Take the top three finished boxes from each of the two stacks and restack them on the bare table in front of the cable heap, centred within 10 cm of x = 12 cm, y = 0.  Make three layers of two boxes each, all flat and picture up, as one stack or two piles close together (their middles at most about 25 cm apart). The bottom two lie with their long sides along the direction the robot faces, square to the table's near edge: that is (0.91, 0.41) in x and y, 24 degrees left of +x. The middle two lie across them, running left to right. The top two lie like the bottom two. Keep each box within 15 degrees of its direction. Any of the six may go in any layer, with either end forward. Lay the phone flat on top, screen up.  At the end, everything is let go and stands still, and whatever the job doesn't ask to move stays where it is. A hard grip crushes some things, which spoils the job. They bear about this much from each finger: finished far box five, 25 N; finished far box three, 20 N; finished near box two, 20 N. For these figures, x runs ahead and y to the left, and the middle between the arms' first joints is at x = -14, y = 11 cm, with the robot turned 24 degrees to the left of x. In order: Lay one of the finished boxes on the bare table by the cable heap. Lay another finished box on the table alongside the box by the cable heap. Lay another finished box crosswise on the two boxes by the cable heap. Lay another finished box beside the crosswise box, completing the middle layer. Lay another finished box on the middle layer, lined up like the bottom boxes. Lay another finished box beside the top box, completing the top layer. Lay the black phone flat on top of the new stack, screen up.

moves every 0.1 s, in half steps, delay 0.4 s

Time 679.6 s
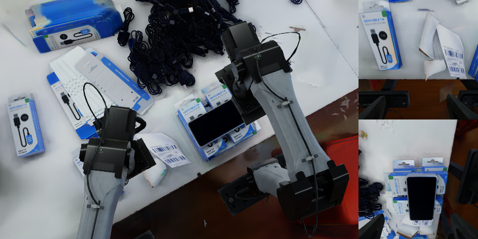C578 R538725308500600498550498414092 L472730266500600499586501551081

hold
hold
hold
hold
hold
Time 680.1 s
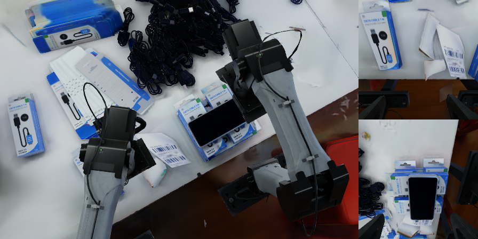C578 R538724309500600499551499414092 L472730266500600499586501551081

hold
hold
hold
hold
hold
